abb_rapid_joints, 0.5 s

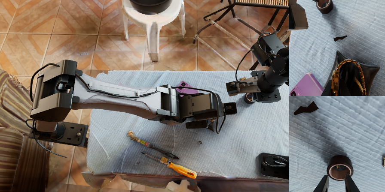R joints 29 90 55 -55 1 -71, 218 -274 40, -2 -1 -100, 98 17 -2, 26. L joints -80 120 89 -24 -14 5, 134 -109 64, 34 -49 -80, -94 -22 -27, 11. Camera -86 5 718, 35 13 -93, 16 -98 -8
T_ROB_R: MoveAbsJ [29.4,90.4,55.2,-55.5,0.9,-70.7], vmax, fine, tool0;
T_ROB_R: g_MoveTo 26.3;
T_ROB_L: MoveAbsJ [-80.3,120.1,88.5,-24.2,-14.3,5.2], vmax, fine, tool0;
T_ROB_L: g_MoveTo 10.8;

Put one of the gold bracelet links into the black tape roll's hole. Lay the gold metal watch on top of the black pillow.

T_ROB_R: MoveAbsJ [27.5,96.2,70.0,-60.3,1.3,-86.0], vmax, fine, tool0;
T_ROB_R: g_MoveTo 26.5;
T_ROB_L: MoveAbsJ [-79.7,121.5,88.5,-21.4,-13.7,6.0], vmax, fine, tool0;
T_ROB_L: g_MoveTo 0.0;
